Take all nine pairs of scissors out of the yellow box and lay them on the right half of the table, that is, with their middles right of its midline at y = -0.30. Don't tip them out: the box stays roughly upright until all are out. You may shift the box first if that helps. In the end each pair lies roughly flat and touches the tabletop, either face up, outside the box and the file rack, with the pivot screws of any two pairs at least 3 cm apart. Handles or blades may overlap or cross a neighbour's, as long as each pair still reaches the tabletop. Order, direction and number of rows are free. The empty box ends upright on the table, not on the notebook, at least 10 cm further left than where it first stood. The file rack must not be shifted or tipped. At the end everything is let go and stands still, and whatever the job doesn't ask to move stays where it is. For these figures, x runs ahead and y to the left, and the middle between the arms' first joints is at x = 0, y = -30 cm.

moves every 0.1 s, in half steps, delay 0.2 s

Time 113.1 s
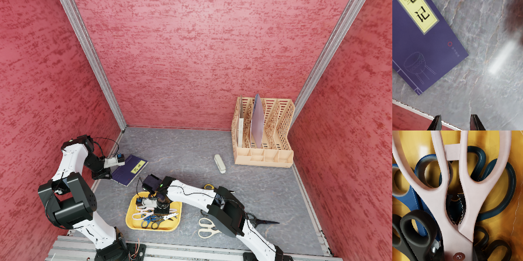C546 R457712316472596494493504600025 L393686348516599506545498411029

R506502492496500496490
R506494494496500496490
R504488494496500496490
R502474494496500496490
R498460494
R492430496
R484402501
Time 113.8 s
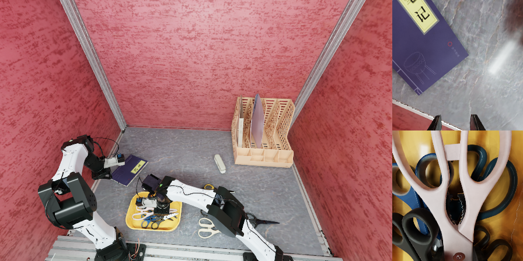C546 R457711315474596493493506600025 L393686348516599506545498411029

R484382499
R492378494
R508418490
R519458487494500492490
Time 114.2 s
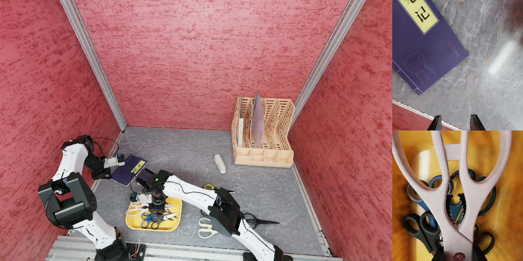C546 R452696317471595494493504600025 L393686348516599506545498411029

R527490487494500490490
R518494491494500494490
R508486496
R504482498
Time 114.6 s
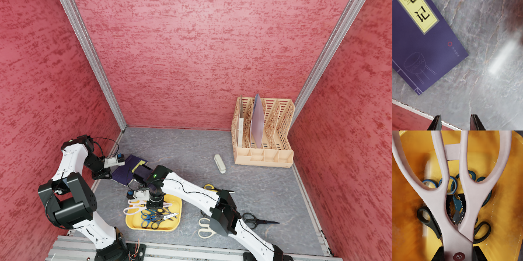C546 R454693315475596492493506600025 L393686348516599506545498411029

R500482500
R498482500
R496482502
R496488500
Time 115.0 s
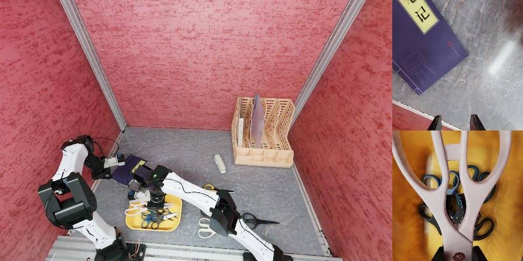C546 R454692315475597492493507600025 L393686348516599506545498411029

R496488500
R498490500
R498490502
R498492500
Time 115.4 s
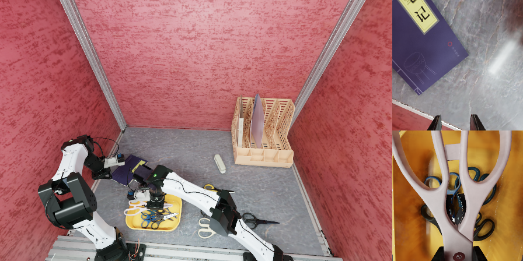C546 R454692315475596491493507599025 L393686348516599506545498411029

R498492500
R498492500
R498492502
R498492502
R498492502
R500494500
R500496500
hold
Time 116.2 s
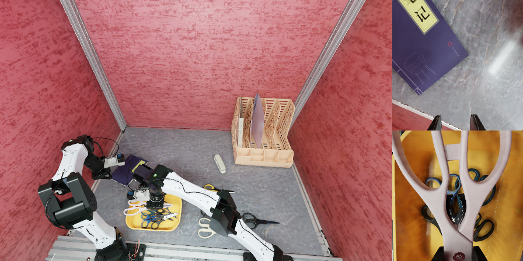C546 R454692315474596491492507599025 L393686348516599506545498411029

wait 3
R530488503502500500490
R558480505502502498490
R599472510504504498490
R615466523506504500490
R627480526508502500490
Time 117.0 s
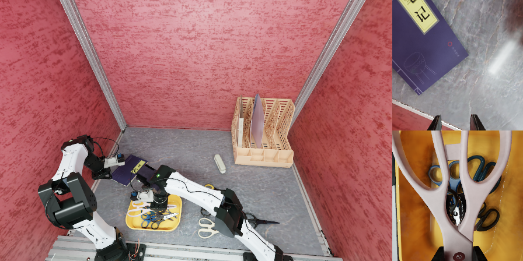C546 R462689313477597490494509599025 L393686348516599506545498411029

R627496528508500500490
R629522524508498498490
R629538522508498496490
R629546522508498494490
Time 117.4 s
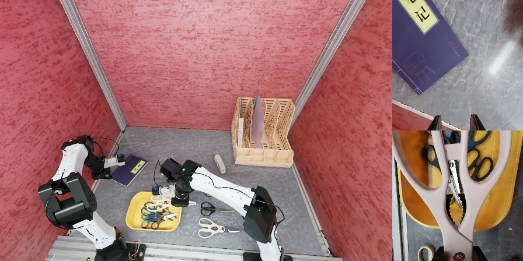C546 R489685316476597493499507600025 L393686348516599506545498411029

R627548522508498494490
R629550524508496494490
R631552522508496494490
R633548522508494492490
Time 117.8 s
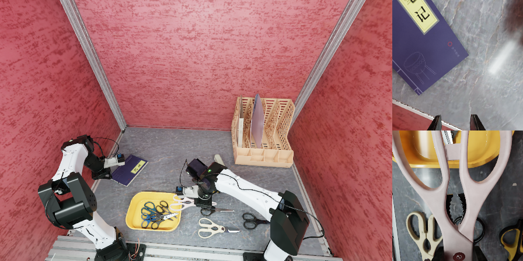C546 R509690318477597495503505600025 L393686348516599506545498411029

R635544518508494492490
R637540518506492492490
R639540514504492490490
R639540510501490488490
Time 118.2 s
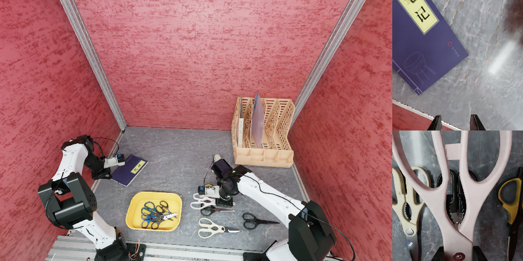C546 R531695322478597500507502600025 L393686348516599506545498411029

R640542506499488488490
R642542502499488488490
R642542500497488488490
R640542498497486488490
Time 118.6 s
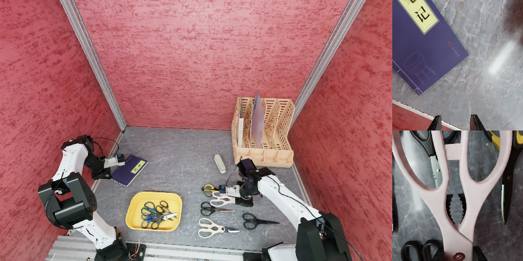C546 R557700326480598505512497599025 L393686348516599506545498411029

R638542498496484490490
R620556495494484490490
R598572490490484492490
R553578484488482495490
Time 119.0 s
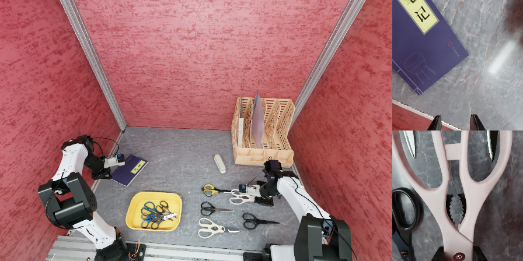C546 R577702329484598510515492599025 L393686348516599506545498411029

R523576481486484497490
R505564484488488499490
R501556484488492499490
R501542482488494499490
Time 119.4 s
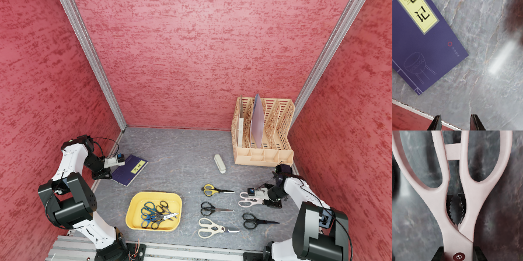C546 R584711329485598510509491599025 L393686348516599506545498411029

R501534478486496501490
R499528476484496501490
R499528474482498501490
R499528472482498501490
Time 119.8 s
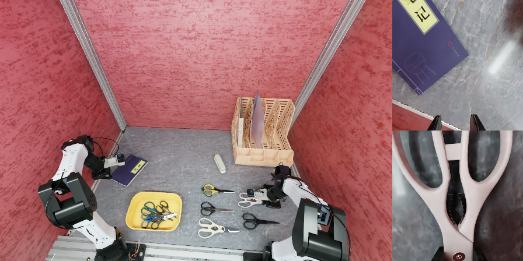C546 R584712330486598512508489599025 L393686348516599506545498411029

R499528472482498501490
R499522474484498501490
R499514480488498501490
R499510482492498500490
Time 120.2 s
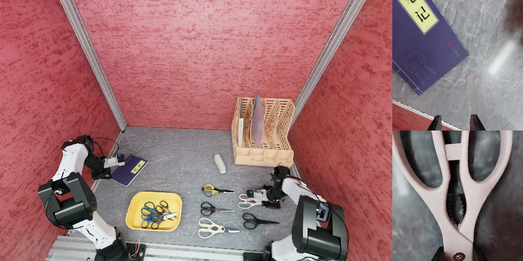C546 R584715329485599508508493599025 L393686348516599506545498411029

R499510482492500500490
R500498492492500500490
R500488500490500500490
R500486500492500500519
